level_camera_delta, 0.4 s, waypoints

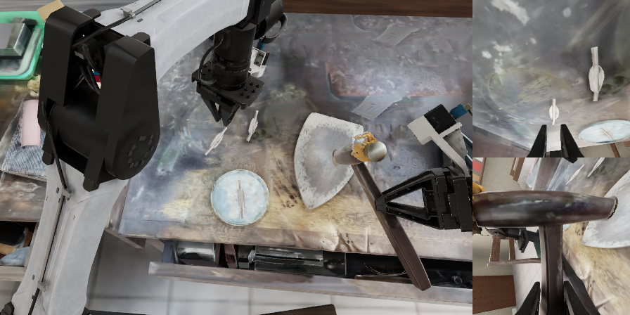R 184 453 136, -91 42 4, 39 81 44, 25. L -44 525 318, -16 96 -22, 83 2 -56, 16. Camera 570, -4 91 41, 100 4 0

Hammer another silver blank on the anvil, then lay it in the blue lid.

R500500500500500500475 L498533496496499501501
